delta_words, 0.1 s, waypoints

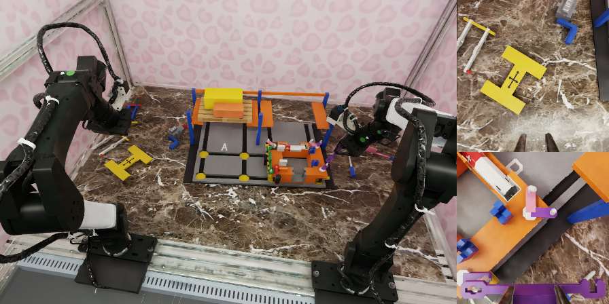R 352 636 598, -33 88 36, 72 -2 70, 31. L -293 538 567, 7 91 42, 99 0 -16, 16. Camera 746, 0 74 67, 100 0 0

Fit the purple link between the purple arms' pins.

R down 7 near 1 tipaway 0 close 31 L up 1 away 1 tipaway 0 close 1
